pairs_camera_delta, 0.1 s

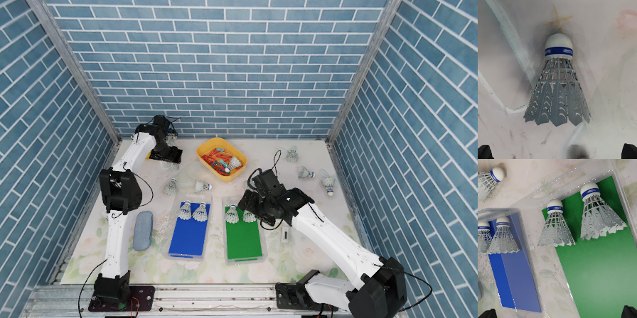R 41 175 774, -39 28 88, 84 51 21, 85. L -317 4 1033, 2 41 91, 98 17 -10, 85. Camera 881, 1 -64 -77

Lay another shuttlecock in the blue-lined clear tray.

R: position x=+40 y=-40 z=+38 rotation rx=-0.7 ry=+3.8 rz=-6.4 grip=+1 | L: position x=+1 y=+20 z=+42 rotation rx=-0.9 ry=+1.2 rz=+0.3 grip=-5
